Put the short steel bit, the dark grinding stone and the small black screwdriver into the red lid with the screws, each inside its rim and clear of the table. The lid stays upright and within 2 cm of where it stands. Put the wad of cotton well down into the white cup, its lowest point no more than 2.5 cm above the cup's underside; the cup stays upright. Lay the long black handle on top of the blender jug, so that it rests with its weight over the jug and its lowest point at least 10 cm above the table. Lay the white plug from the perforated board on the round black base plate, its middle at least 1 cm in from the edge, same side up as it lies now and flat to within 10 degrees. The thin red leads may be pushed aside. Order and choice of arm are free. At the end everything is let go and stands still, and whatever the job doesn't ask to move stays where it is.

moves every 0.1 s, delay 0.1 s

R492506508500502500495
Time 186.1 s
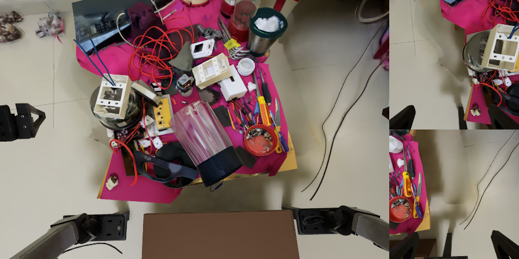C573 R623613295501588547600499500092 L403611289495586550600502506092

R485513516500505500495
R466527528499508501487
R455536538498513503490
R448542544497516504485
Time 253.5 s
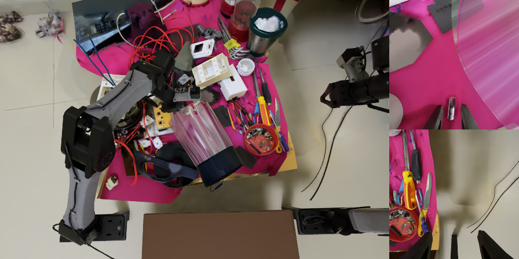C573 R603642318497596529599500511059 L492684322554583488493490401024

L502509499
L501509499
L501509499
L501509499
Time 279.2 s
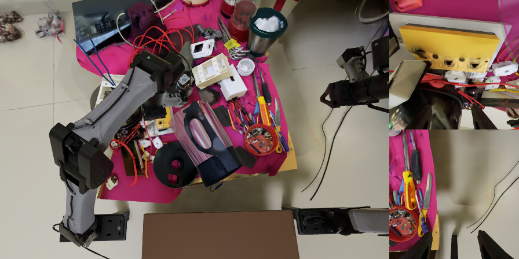C573 R603642318497596529599500511059 L461666312471596500527508404051

L493507501
L493507501
L493507500
L493507500
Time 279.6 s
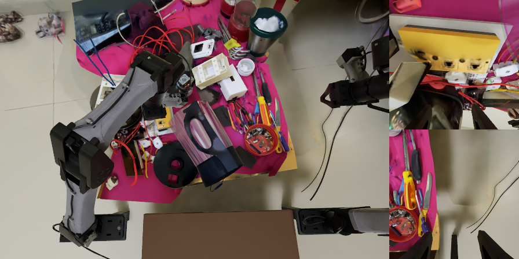C573 R603642318497596529599500511059 L461667312471596500526508404051

L493507500
L493505500
L496504500
L499502500
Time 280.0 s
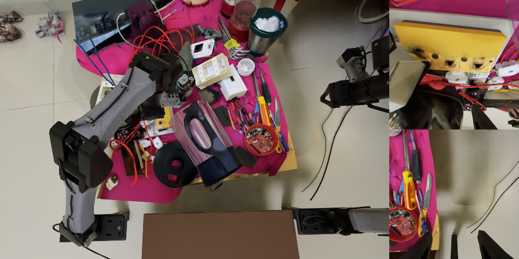C573 R603642318497596529599500511059 L459668312470596498528507404051

hold
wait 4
L503497502504500496500
L506493504507499492500
L504499503507499491500
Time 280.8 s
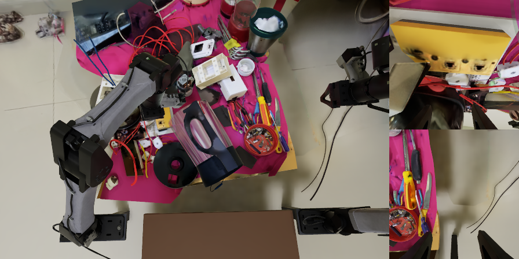C573 R603642318497596529599500511059 L458672311470595497528506404051

L504497504509498489500
L502505505507500494500
L500516505504501499500
L502506508506502498500
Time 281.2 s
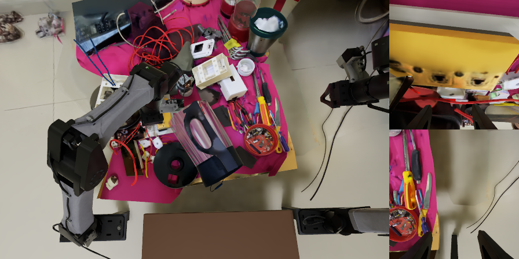C573 R603642318497596529599500511059 L458677310473596498528506404051

L501495508508503497500
L501493506507503496500
L501490506507503496500
L501485507507502496504
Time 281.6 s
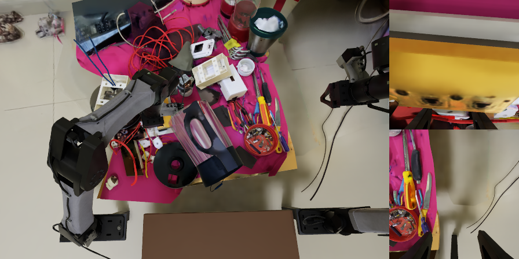C573 R603642318497596529599500511059 L457683309473596498526505403051

L501483507507502496500
L500490505504501497500
L499499502501501499500
L499499502
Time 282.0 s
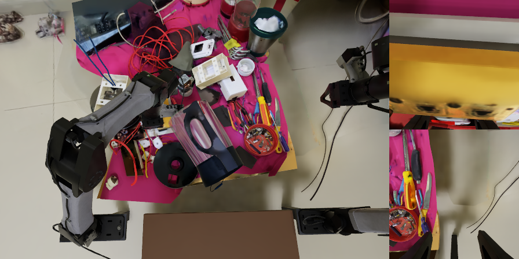C573 R603642318497596529599500511059 L457683310474596500524506403054

L498498503
L498498503
L498498503
L498498502
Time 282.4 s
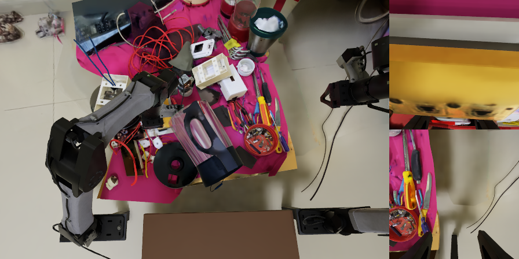C573 R603642318497596529599500511059 L457683310474596500523506403054

L498498502
L498498502
L498498502
L499498502
L499498502
L499498502
L499498502
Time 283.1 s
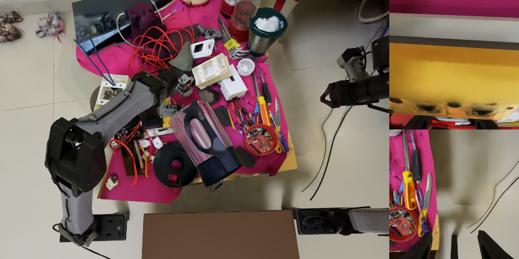C573 R603642318497596529599500511059 L457683310474597499523506403054

L500498502
L500499502
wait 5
L500499501501500500482
L500499501501500500482
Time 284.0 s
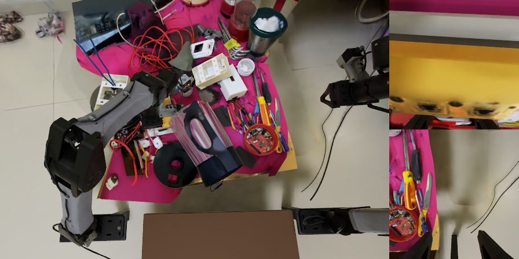C573 R603642318497596529599500511059 L457683310474597500524506403047

L501499501501500500491
L501499500501500500495
L501499500501500500495
L501499500501500500495
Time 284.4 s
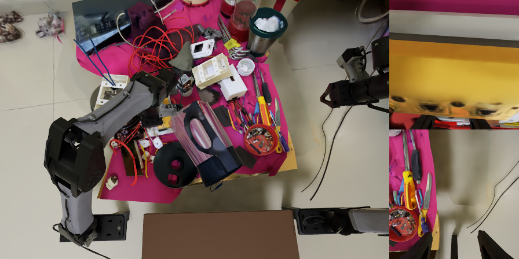C573 R603642318497596529599500511059 L457683310474597500524507403043

L503484503506502494505
L506470506511504489500
L506472506507500491500
L508478506501497495500
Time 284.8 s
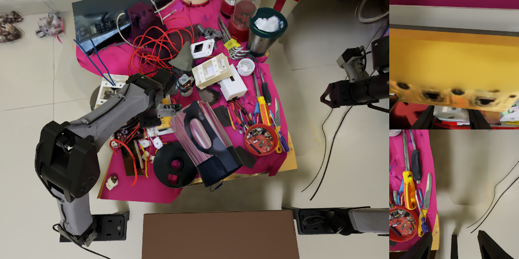C573 R603642318497596529599500511059 L456679311478597508523513404043

L509483502494489501500
L508483495488481506500
L506491488486473507500
L504497480485469506500
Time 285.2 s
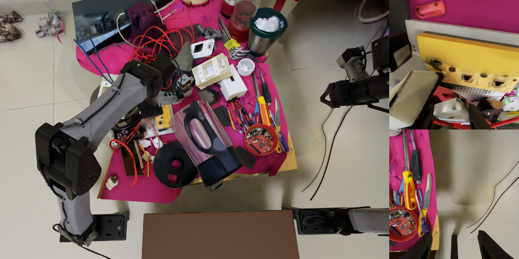C573 R603642318497596529599500511059 L460672319478597508536516408043

L504503472486460503500
L507505471488451499500
L507499468491452496500
L506492467494455495500
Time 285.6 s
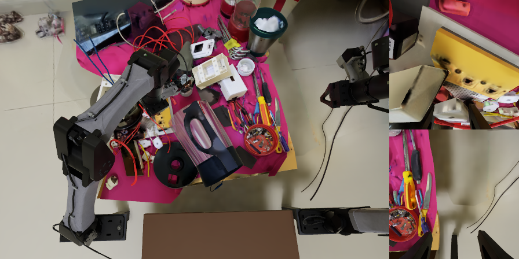C573 R603642318497596529599500511059 L462672315478598496568512428043

L504491465496460493500
L503489462498464492500
L505485463501467490500
L508485468503470489500
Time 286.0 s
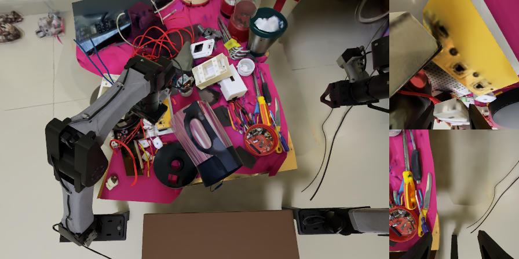C573 R603642318497596529599500511059 L460672305484598487589509455043

L509489469502472490500
L509493471501475491500
L513496464499477494500
L517496456497480496500
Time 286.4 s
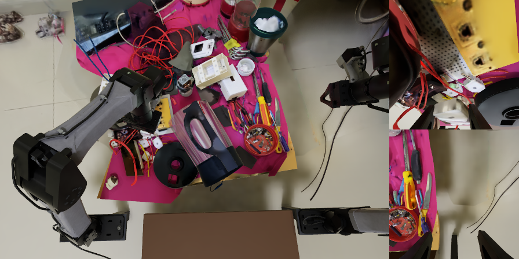C573 R603642318497596529599500511059 L459671295491599487598506479043

L525496441495479498500
L534496428493478499500
L537492429493479499500
L537489437494480499500
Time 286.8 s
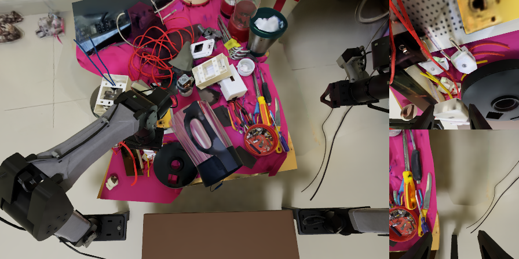C573 R603642318497596529599500511059 L465672276491598482600508494043

L532490452495482498500
L526494460495484499500
L516507472494487500500
L510517480493491501500
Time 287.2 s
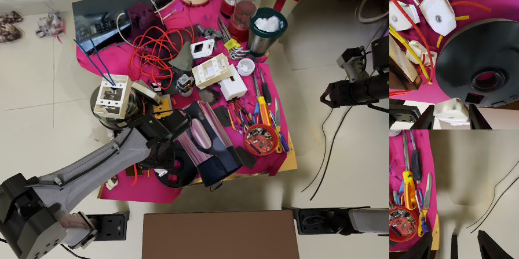C573 R603642318497596529599500511059 L473672266494598481599508506043

L506518485494494501500
L505516488494496501500
L504514488494498501500
L503513487493499502500
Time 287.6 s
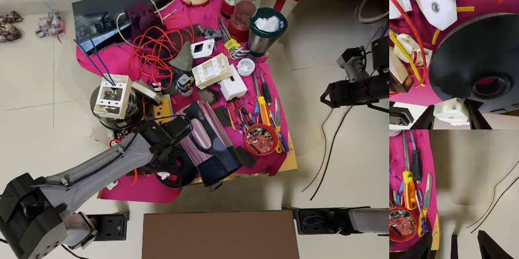C573 R603642318497596529599500511059 L474676265495598481599507511043

L503510487493499502500
L503507487493499502500
L503505486493499502500
L502505486493499502500
